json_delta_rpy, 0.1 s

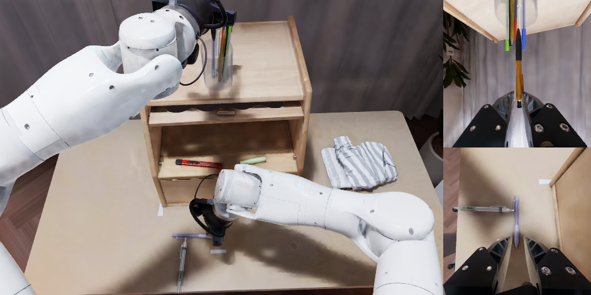R 404 52 54, 1 33 -94, 100 -2 0, 21. L 639 28 612, 94 -30 -18, 31 95 0, 10. Camera 9 -3 983, 58 2 -81, 0 -100 -3

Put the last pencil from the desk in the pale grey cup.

{"right": {"position": {"x": -0.1, "y": 0.7, "z": -3.6}, "grip": 0.26}, "left": {"position": {"x": -0.2, "y": -0.1, "z": -6.1}, "rotation": {"roll": 0.0, "pitch": -1.1, "yaw": 0.0}, "grip": 0.00}}
